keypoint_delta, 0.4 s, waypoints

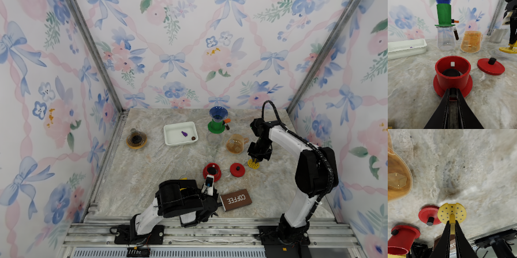R 319 800 439, 0 100 -7, 87 -3 -49, 9. L 88 848 351, 26 21 94, 96 -1 -27, 12. Camera 879, 1 78 63, 100 -1 0

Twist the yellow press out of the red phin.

R528516505506500514491502522 L501501499489504503513503497
